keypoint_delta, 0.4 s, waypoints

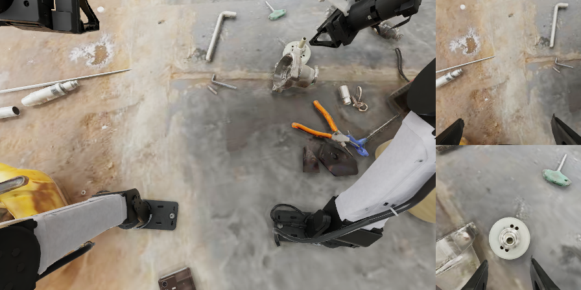R 261 423 425, -46 82 33, 59 1 81, 44. L -232 219 253, 2 88 47, 100 2 -9, 92. Camera 528, -1 96 28, 100 1 0

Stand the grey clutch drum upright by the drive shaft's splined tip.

R497499501499497505493497498
